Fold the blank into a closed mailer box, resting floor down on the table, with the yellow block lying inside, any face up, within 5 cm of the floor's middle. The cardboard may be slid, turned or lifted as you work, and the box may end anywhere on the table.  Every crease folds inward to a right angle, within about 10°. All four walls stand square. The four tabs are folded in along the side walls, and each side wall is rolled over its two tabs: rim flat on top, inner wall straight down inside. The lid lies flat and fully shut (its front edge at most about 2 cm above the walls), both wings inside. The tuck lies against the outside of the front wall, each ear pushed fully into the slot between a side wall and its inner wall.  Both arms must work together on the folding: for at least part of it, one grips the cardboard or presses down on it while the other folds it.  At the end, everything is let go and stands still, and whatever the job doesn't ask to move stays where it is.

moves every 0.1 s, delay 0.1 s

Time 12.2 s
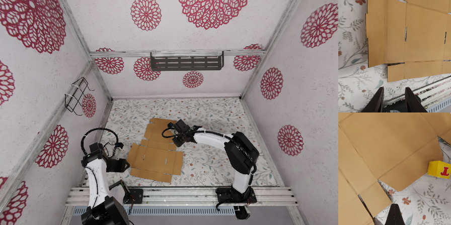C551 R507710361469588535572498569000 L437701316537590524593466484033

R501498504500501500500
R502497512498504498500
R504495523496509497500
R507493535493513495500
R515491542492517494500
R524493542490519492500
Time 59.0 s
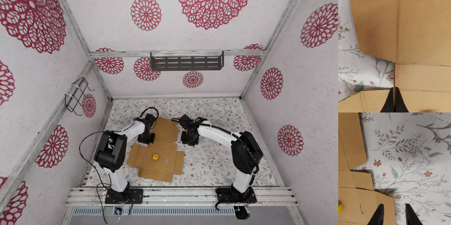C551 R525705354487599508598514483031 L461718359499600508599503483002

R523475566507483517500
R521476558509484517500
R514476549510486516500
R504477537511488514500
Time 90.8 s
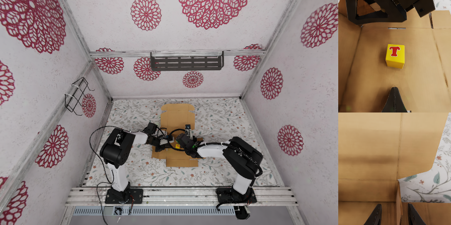C551 R527711369506564577600493498037 L499722353576564498497499400000

R504503495472501502500
R504505493471501502500
R504509491470501501500
R506515489469501500500
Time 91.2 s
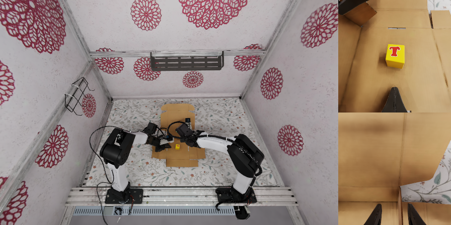C551 R526707371504577563600496498037 L499722353576564498497499400000

R507517487468501499500
R507514487475502500500
R506511487482502500500
R506510487488501500500
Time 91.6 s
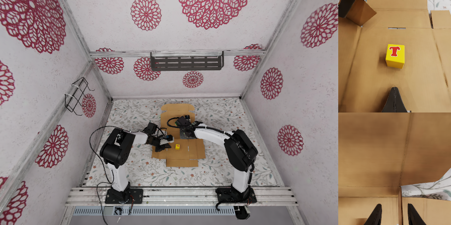C551 R527709370505589545600495499037 L499722353576564498497499400000

R504508492492502501500
R502506496494502502500
R501505498495502502500
R502505498495502502500
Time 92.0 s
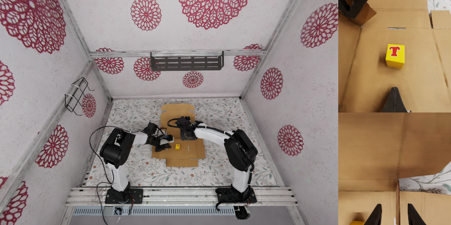C551 R527710368506591541600494500037 L499722353576564498497499400000

R502505499495502502500
R502504499496502502500
R502504499496502501500
R502504499496502501500
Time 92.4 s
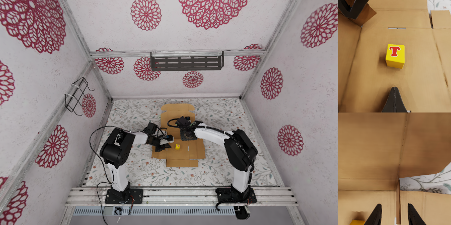C551 R527710368505591540600494500037 L499722353576564498497499400000

R502504499496502501500
R502504499496502501500
R502504499496502502500
R502504500496502502500
R501502501497502502500
hold
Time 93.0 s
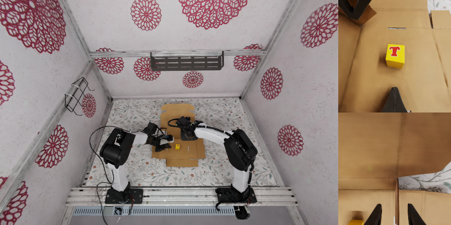C551 R528711368505592538600495500037 L499722353576564498497499400000

hold
hold
hold
hold
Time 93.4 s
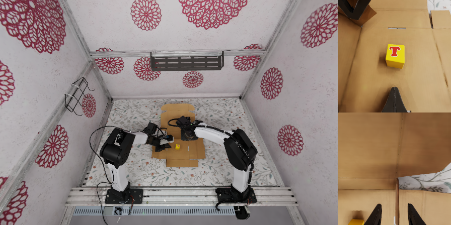C551 R528711368505593537600495499037 L499722353576564498497499400000

hold
hold
hold
hold
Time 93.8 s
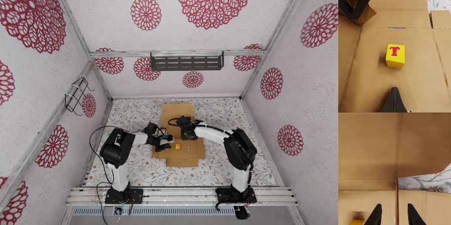C551 R528711368504593536600496498037 L499722353576564498497499400000

R500500500501501500495
R501501500500502499495 L501501500
R501501500500502499492
R501501500500502499492
R501500500501501499492
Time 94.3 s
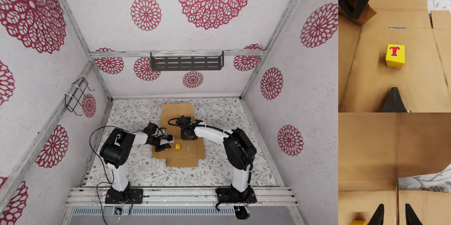C551 R528711368505593536600496497029 L499722353576564498497499400000

R501500500501500499492
R501499500501500499492
R501499500501500499492
R501500500501500499492
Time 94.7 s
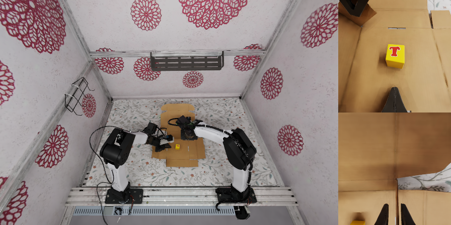C551 R528712368505593536600496496017 L499722353576564498497499400000

R501500500501500499493
R501499500501500499495
R501499500501500499495
R501499500501500499495
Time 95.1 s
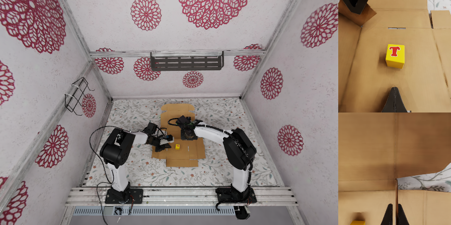C551 R528712368505593536600496496005 L499722353576564498497499400000

hold
hold
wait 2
R499500498507499500506
R499501496514499499500
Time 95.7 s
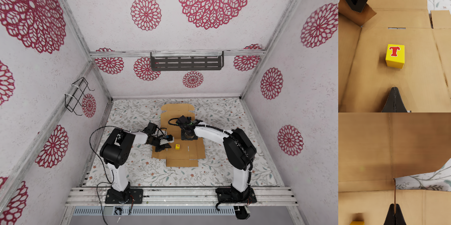C551 R528712368506593536600496495002 L499722353576564498497499400000

R501502495519499499500
R501502495521500499500
R501503495522500499500
R501503495522500499500
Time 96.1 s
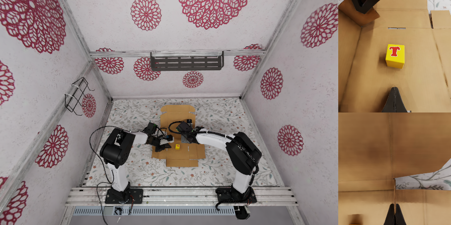C551 R528712366506586551600497494002 L499722353576564498497499400000

R501503495522500499500
R501503495522500499500
R501504495521500499500
R501504495521500499500
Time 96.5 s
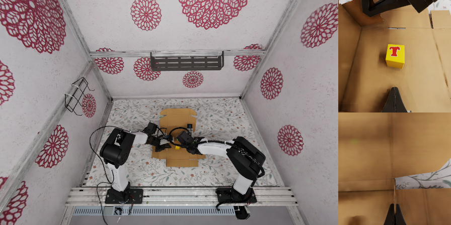C551 R528713364506573569600498494002 L499722353576564498497499400000

R501505496521499499500
R501505496522499499500
R501503497516500499500
R501502499510500499500
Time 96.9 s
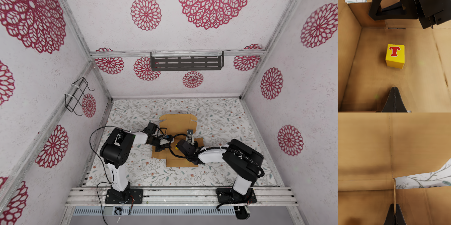C551 R528715362506557582600499494002 L499722353576564498497499400000

R501500500504500499500
hold
R501500500502500498530 L500500500
R501500500502500498530 L501500500
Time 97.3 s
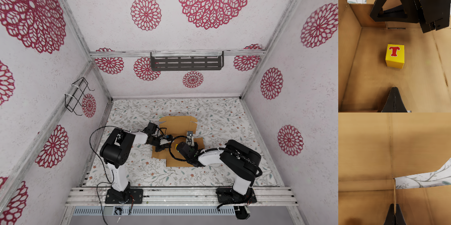C551 R528715362506553584600499494008 L499722353576564498497499400000

R501487479502500499518
R500474457
R507468452497500504500
R519469461493501507500
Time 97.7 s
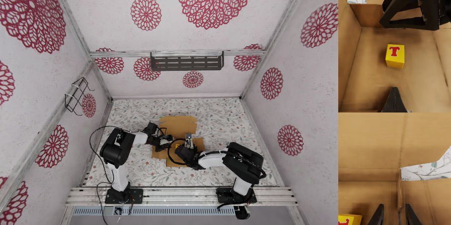C551 R525711355502553585600498498031 L499722353576564498497499400000

R532479471488503508500
R534490472483502507500
R531494469481500507500
R528495468480499508500
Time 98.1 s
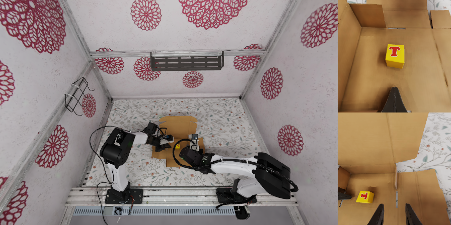C551 R529699346496559581600509498031 L499722353576564498497499400000

R523504469479497507500
R519514470478497506500
R515521471478496506500
R513524470478496506500
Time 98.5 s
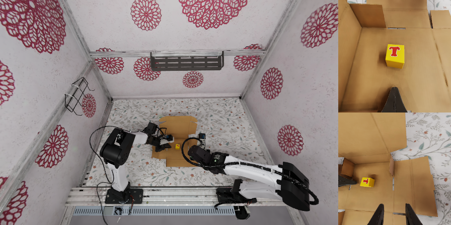C551 R535696339488570570598518499031 L499722353576564498497499400000

R511520470479496507500
R509517471480496509500
R508516471480495509500
R509516471480495509500
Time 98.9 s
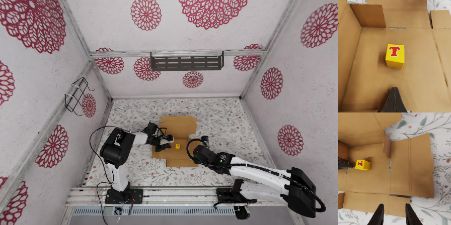C551 R537701332480580556597525499031 L499722353576564498497499400000

R506513477485496507500
R503510483490497504500
R501507489494498502500
R501506493496499501500
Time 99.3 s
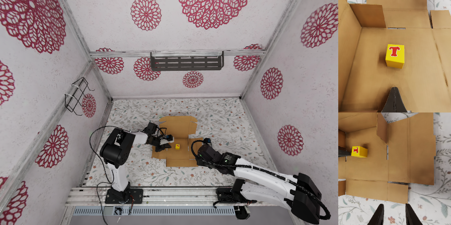C551 R539703327473585545595531498031 L499722353576564498497499400000

R502505494497499501500
R502505495
R503504496
R503504496
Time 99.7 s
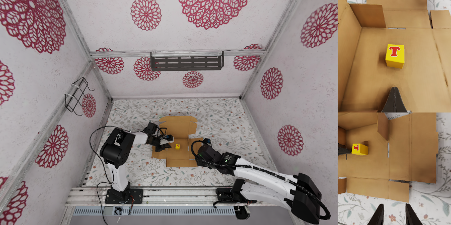C551 R538703327472585544595532498031 L499722353576564498497499400000

R503504496
R503504496
R503504496
R503504496
R503503497
R502502498
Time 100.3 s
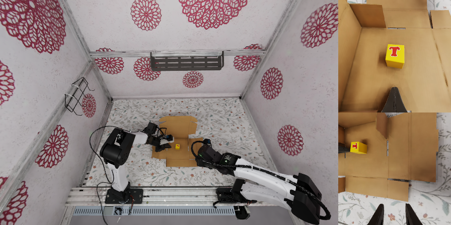C551 R539704326472586543595531498031 L499722353576564498497499400000

hold
hold
hold
R502513501
R502523501
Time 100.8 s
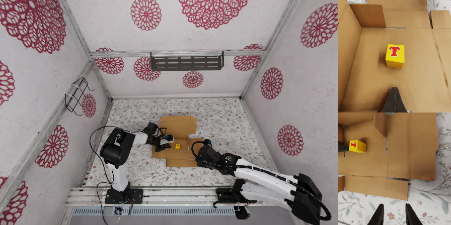C551 R539705325472586542595531498031 L499722353576564498497499400000

R501528501
R496523504
R492515507503499503500
R491507508503499504500
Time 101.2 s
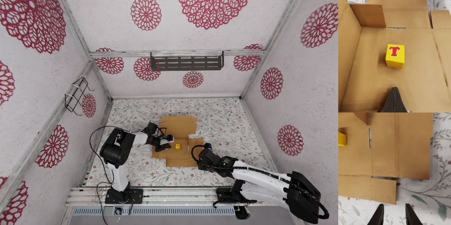C551 R542714324475588540596528497031 L499722353576564498497499400000

R490505507503500504500
R491505506503500503500
R492506505502500502500
R493507504502500502500
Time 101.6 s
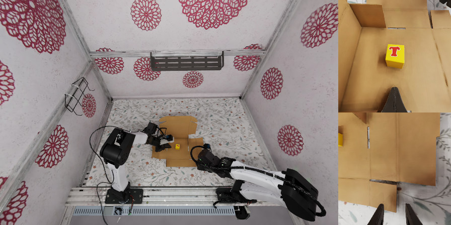C551 R541717325474588541595530497031 L499722353576564498497499400000

R493506504502500502500
R493507504502500502500
R494504504502500502500
R494501504502500502500
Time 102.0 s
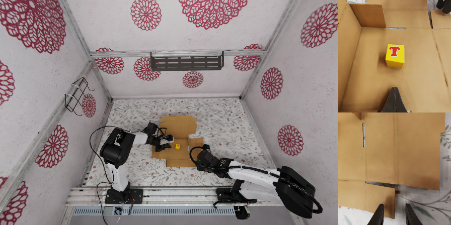C551 R541720325474588541595530497031 L499722353576564498497499400000

R495500503
R496500502
R497500502
R497501501
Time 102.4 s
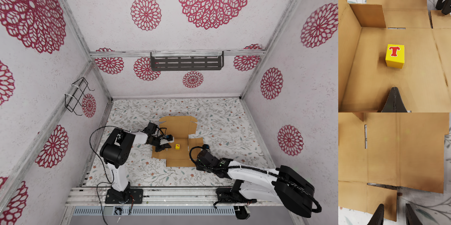C551 R540720326473587541595531497031 L499722353576564498497499400000

R497501501
R497500501
R497500501
R497500501
R497500501
R497501501
R497501501
R498500501
R498501501
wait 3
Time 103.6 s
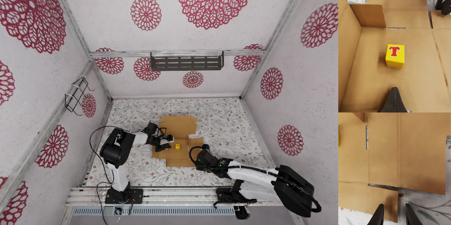C551 R540720326473587542595531498031 L499722353576564498497499400000

R496501500
R494501500 L500500500
R492501500
R491501500
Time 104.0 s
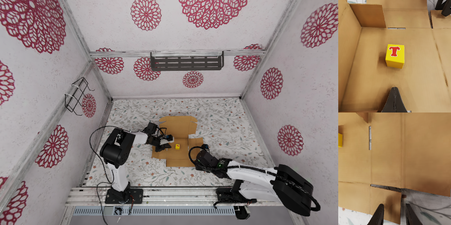C551 R538720326472586543595532499031 L499722353576564498497499400000

R494501499
R497501499
R499499498
R498498498
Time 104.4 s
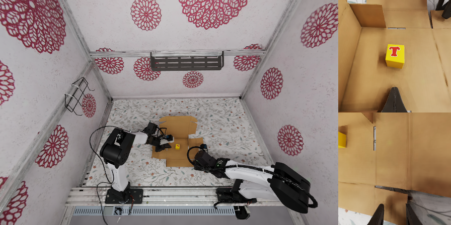C551 R537720326472586543595532499031 L499722353576564498497499400000

R497497498
R497495498
R496494499
R495492500
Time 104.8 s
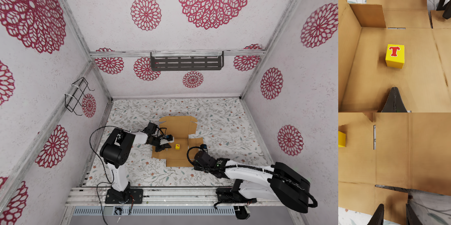C551 R537720326473586543595531498031 L499722353576564498497499400000

R493490501
R492490501
R490489501503501499500
R489488501505502498500
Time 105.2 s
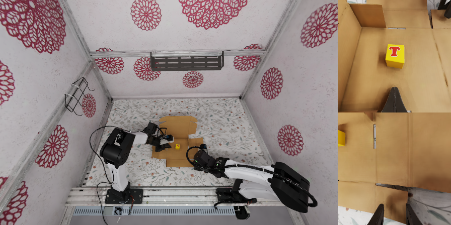C551 R537719326474587542596529498031 L499722353576564498497499400000

R488487502507502498500
R487486503508503498500
R486486504509503497500
R484485504511504496500
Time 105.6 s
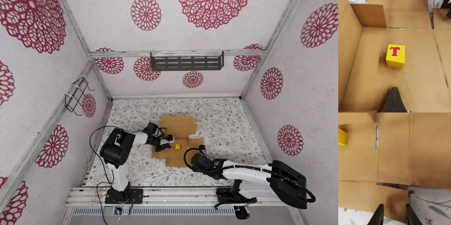C551 R536719325481586547597522498031 L499722353576564498497499400000

R483485505512504497500
R481484505513504497500
R480484506513503498500
R478483506513503499500
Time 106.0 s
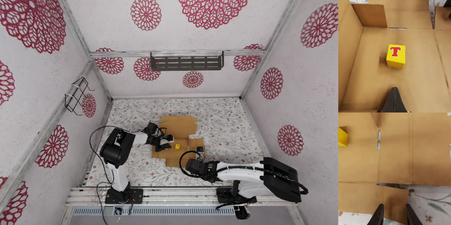C551 R535718324492583556599511499031 L499722353576564498497500400000

R476483506514503500500
R474483505514503500500
R472484505513502502500
R470485505512501504500
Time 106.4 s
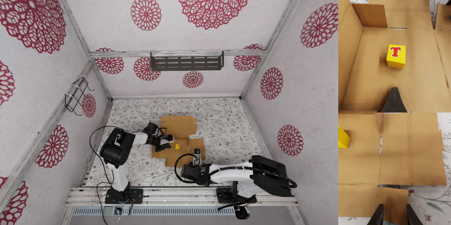C551 R534717324502576565600499498031 L499722353576565498498500400000

R469485505511501505500
R468486505511501505500
R470487505508501507500 L501500498
R478488504506501506495 L501500497
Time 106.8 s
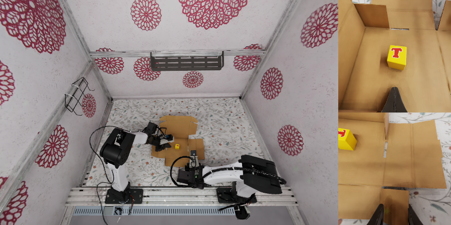C551 R530717325505570571600495498031 L499722354576565499498501400000

R495490505505501501495 L501500497
R504492505504501497500 L501500497
R507492505504501495500 L501500497
R506493505504501495495 L501500497
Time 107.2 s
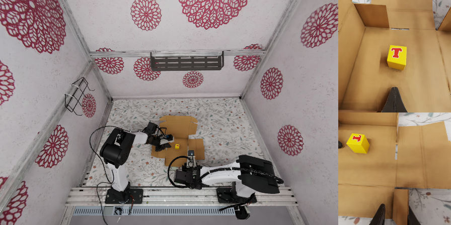C551 R526716325502569572600499498027 L499722354576565499498501400000

R505492505504501496495 L501500497
R504492505504501497492 L501500497
R503493504503501497492 L501500497
R503493504503501497492 L500500497
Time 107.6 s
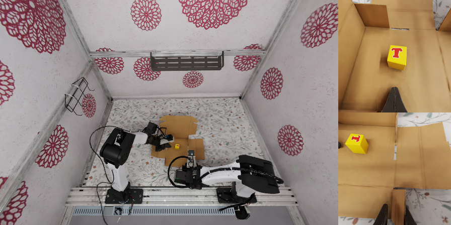C551 R527715325503569572600498498019 L499722354576565499498501400000

R503493504503501497492 L500500497
R502493504503500497494 L500500497
R501493504503500498495 L500500497
R501493504503500498495 L500500497
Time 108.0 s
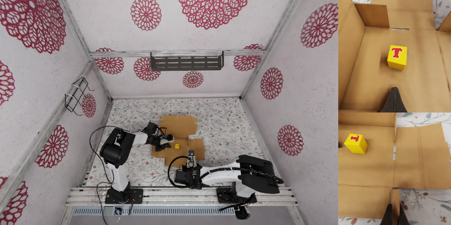C551 R527715325503569572600497498007 L499722354576565499498500400000

R501494503503500498495 L500500498
R503495502503500497500
R503495502502500497500
R503495503502500497500
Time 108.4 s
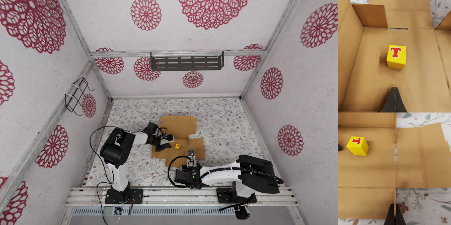C551 R527715325503568573600498497002 L499722353576564498498500400000

R503495503502500497500
R502495502502499497506
R502495502502499497500
R502495502502499497500
R502495502502499497500
R502495502502499497500
R502495502502499497500
R502495502502499497500
R502495502502500497500
R501496502
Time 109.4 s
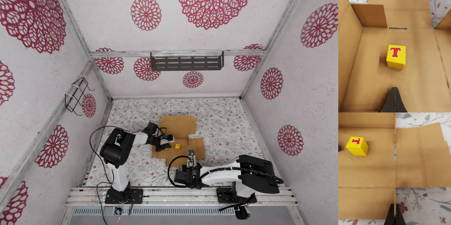C551 R527715326504568573600497497002 L499722353577564498498500400000

R501497502
R501498502
R501499502
R501499502
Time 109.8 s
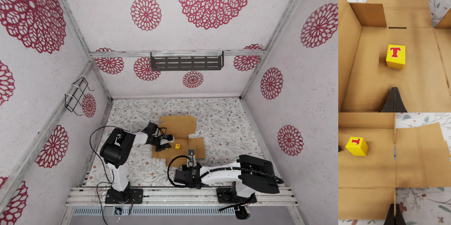C551 R527714326505568573600496498002 L499722353577564498498500400000

R501499502
R501499502
R501499502
R501499502
R500499502
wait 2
R500497503495500500500 L500500500
R500496505488500500500 L500500501
R499495506482500500500
R498494506477500503500
R498493506476501504500
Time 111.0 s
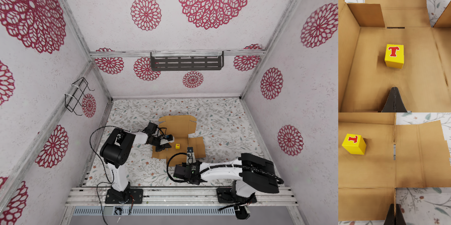C551 R528714327507575566600491499002 L499722353577564498497500400000

R498494506476501505500
R498495505476502504500
R498496505477502504500
R498497505476502504500
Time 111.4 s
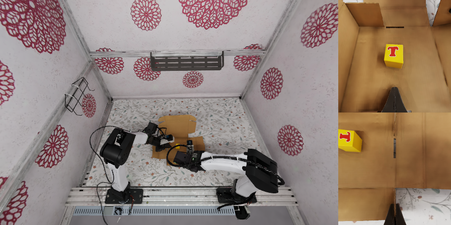C551 R528712330507588547600491501002 L499722353577564498497500400000

R497500505476502504500
R497501503482502504500
R496501503483502504500
R496501503482502504500
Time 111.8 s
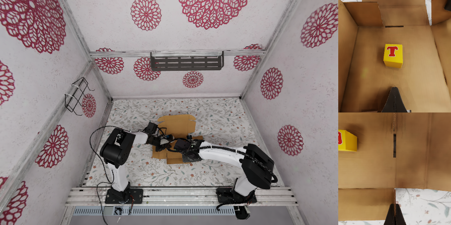C551 R528711332507596528600492502002 L499721353577564498497500400000

R495501503484503504500
R496502503483503504500
R496502504482503504500
R496501503484503504500
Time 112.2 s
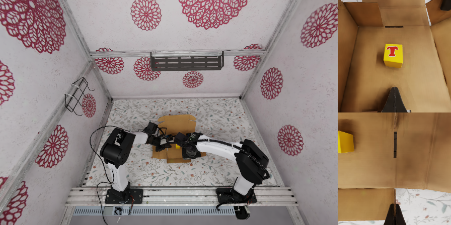C551 R528711334508599513600492504002 L499722353577564498497500400000

R496501501489503504500
R496501499494504504500
R495501500497504504500
R495500500497504504500
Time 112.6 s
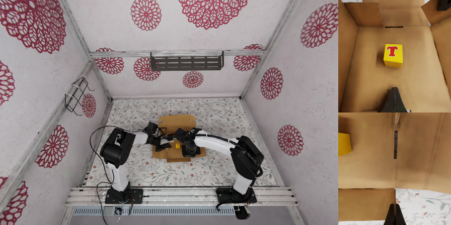C551 R528711334508600504600492505002 L499722353577564498497500400000

R495501500497504504500
R495501500497504504500
R495500500497504504500
R495500500497504504500
R495501500497504504500
R495501500497504504500
R495501500497504504500
R495501500497504504500
R495501500497504504500
R495501500497504504500
R495501499498503504536
R495501499499503503536
